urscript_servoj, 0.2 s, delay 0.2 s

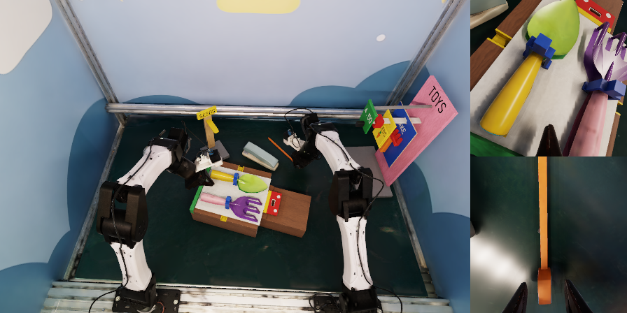R joints 10 144 128 -65 -5 -30, 514 -201 24, 14 12 -98, 65 -76 0, 35. L joints -8 111 87 -61 42 60, 356 134 118, -4 -66 -75, -94 -22 25, 0. Camera -100 17 963, 56 4 -83, 4 -100 -1
servoj([0.1687, 2.5148, 2.2395, -1.1266, -0.0924, -0.5300]) # right
rq_move(164) # right
servoj([-0.1410, 1.9387, 1.5224, -1.0567, 0.7253, 1.0541]) # left
rq_move(255) # left

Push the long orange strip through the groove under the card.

servoj([0.1679, 2.5149, 2.2458, -1.1336, -0.0962, -0.5302]) # right
rq_move(174) # right
servoj([-0.1410, 1.9387, 1.5224, -1.0583, 0.7253, 1.0541]) # left
